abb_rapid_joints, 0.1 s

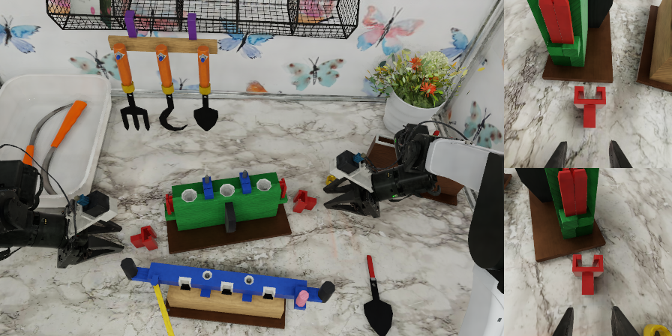R joints -7 126 85 -48 -53 -90, 412 -218 46, 11 80 -59, 99 -13 1, 35. L joints 5 105 51 -25 53 77, 319 202 45, 18 -78 -59, -98 -22 -2, 38. Camera 1 -4 698, 59 -7 -80, -3 -100 6
T_ROB_R: MoveAbsJ [-6.7,126.4,84.8,-48.3,-52.7,-90.0], vmax, fine, tool0;
T_ROB_R: g_MoveTo 34.9;
T_ROB_L: MoveAbsJ [4.7,104.8,51.2,-25.2,52.9,76.7], vmax, fine, tool0;
T_ROB_L: g_MoveTo 37.7;

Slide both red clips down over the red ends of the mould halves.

T_ROB_R: MoveAbsJ [-6.5,126.6,84.4,-48.6,-53.2,-89.7], vmax, fine, tool0;
T_ROB_R: g_MoveTo 35.4;
T_ROB_L: MoveAbsJ [4.4,105.1,51.2,-25.1,53.1,76.4], vmax, fine, tool0;
T_ROB_L: g_MoveTo 37.0;
